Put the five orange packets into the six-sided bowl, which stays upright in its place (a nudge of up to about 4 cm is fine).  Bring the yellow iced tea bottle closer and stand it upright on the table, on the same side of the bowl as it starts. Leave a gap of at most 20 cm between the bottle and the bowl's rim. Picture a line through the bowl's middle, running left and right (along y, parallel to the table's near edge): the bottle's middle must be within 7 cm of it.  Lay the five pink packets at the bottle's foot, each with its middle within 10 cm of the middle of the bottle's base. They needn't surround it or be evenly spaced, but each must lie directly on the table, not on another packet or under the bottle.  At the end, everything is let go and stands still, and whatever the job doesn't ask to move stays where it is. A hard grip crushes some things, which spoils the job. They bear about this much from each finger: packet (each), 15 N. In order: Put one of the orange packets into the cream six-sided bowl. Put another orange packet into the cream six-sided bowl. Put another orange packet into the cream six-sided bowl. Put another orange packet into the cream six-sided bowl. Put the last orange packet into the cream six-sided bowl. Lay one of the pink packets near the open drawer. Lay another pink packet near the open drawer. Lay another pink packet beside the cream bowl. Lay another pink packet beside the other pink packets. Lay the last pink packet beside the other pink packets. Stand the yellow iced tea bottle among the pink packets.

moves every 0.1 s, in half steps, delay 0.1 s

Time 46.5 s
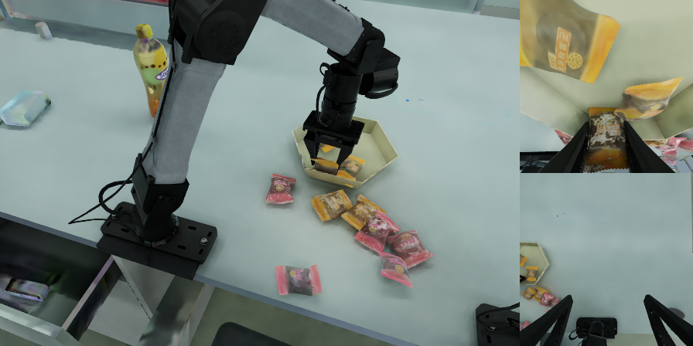C547 R634561353514589543595500470094 L532629375493599485592501460045

L502506500
hold
hold
hold
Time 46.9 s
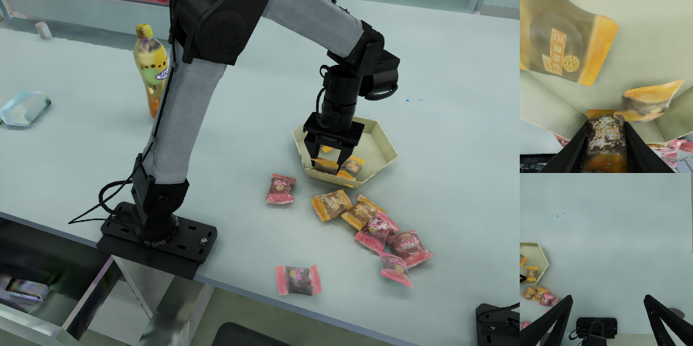C547 R634561353514589543595500470094 L532630375493599485592500460045

hold
L497502495
L495504489
L495504489
L498500490
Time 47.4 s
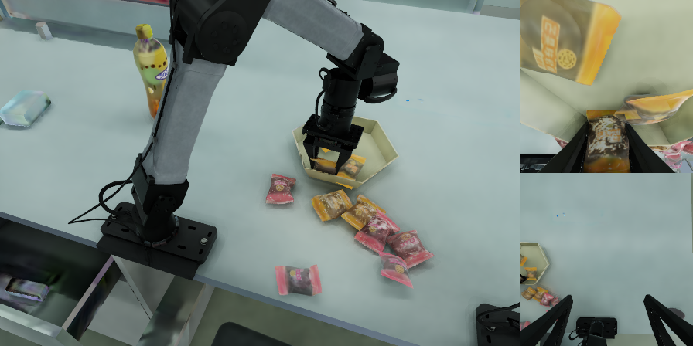C547 R634561353514589543595500470094 L531631374492598484591501459045

L503494497501498498495
L502492500501498498495
L502490500
L500490500
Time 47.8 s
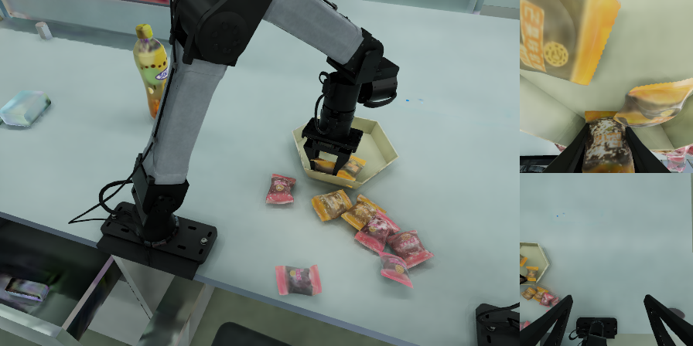C547 R634561353514589543595500470094 L531632373492598484591501459041

L500490500
L500490500
L500490500501498498495
L500490500501498498495
L500490500501498498495
L502490501501498498495
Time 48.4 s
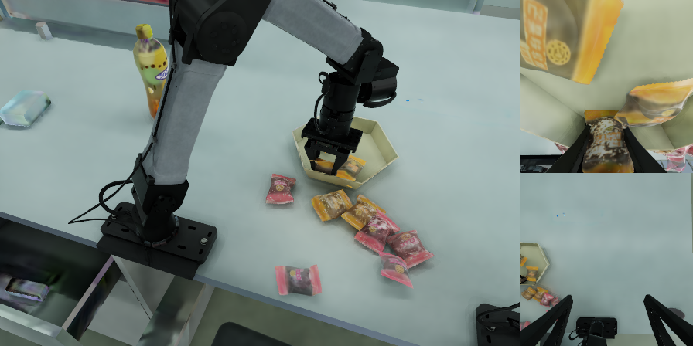C547 R634561353514589543595500470094 L531632373492598485591501459036

L502494501500500500495
L502498501500500500495
L500498500500500500495
L502498501500500500495
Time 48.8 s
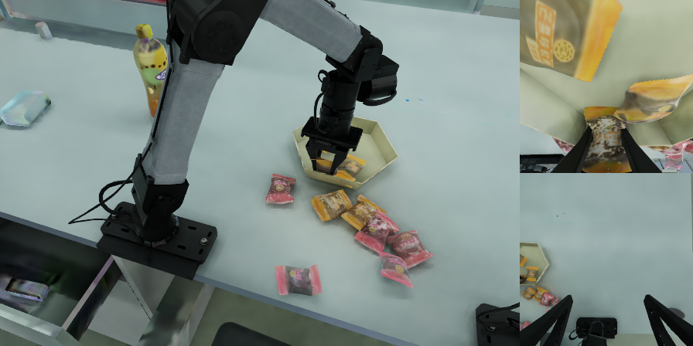C547 R634561353514589543595500470094 L531631373492599485592501460031

L502498501500500500495
L502498501500500500509
hold
L502498501
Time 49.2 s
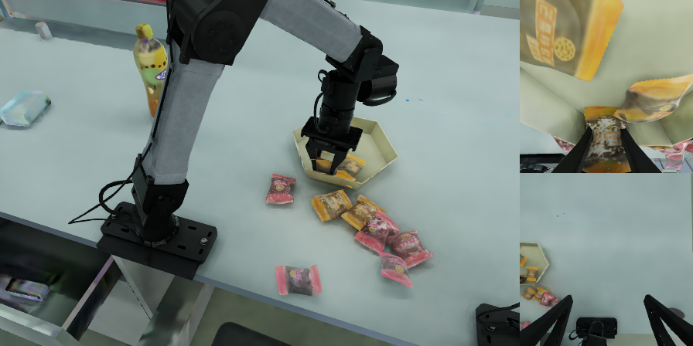C547 R634561353514589543595500470094 L531631373492599485592501460030

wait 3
L501492504501500498500
L501482506503500497500
L502476518520502489500
L503470530535504481500
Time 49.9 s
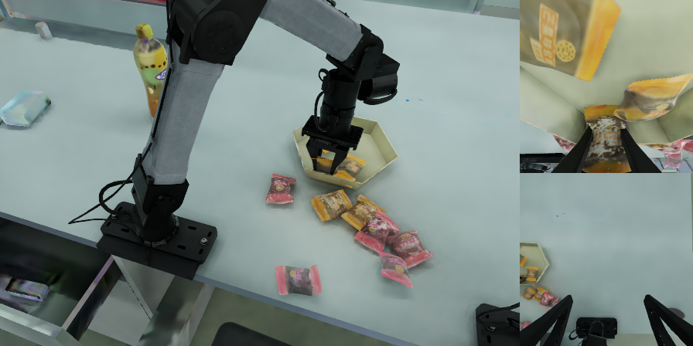C547 R634561353514589543595500470094 L531630373493599485592501460031

L502478543553506473500
L503494553565506470500
L508514558572506466500
L519524559574506465500
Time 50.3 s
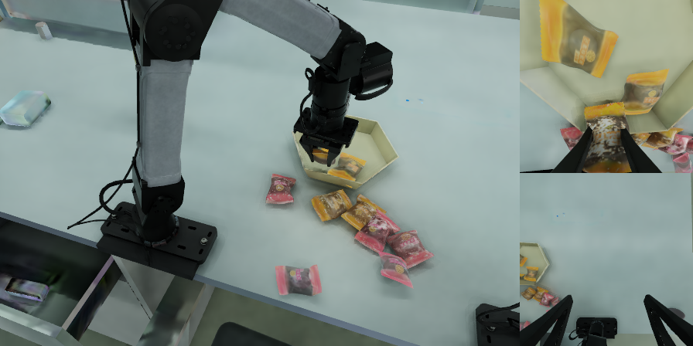C547 R634561353514589543595500470094 L529626376504600507590499456031

L525522553568504467500
L535516549560502467500
L531506544547500474500
L526502537534498479500
